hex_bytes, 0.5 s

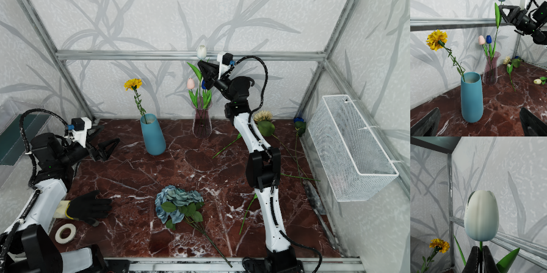R -13 457 737, -74 -42 53, 57 4 82, 3. L -344 586 494, 65 10 76, 76 -2 -65, 95. Camera 885, 0 77 64, 100 0 0

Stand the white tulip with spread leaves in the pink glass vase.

5238857BF7BC619858FFF800800800800800800000
